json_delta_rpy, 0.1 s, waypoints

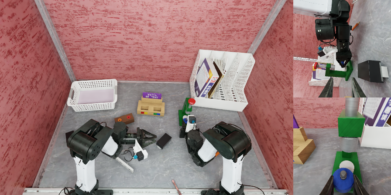R 380 -178 56, 98 1 -21, 1 -100 1, 33. L 250 18 104, 5 -99 -9, -22 8 -97, 30. Camera -128 71 884, 64 -2 -77, 0 -100 2

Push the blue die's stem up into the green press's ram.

{"right": {"position": {"x": 22.9, "y": -4.8, "z": 4.1}, "rotation": {"roll": 0.0, "pitch": -2.2, "yaw": -3.9}, "grip": 0.00}, "left": {"position": {"x": -0.2, "y": 0.5, "z": 0.9}, "rotation": {"roll": 0.1, "pitch": -0.1, "yaw": 0.9}, "grip": 0.33}}
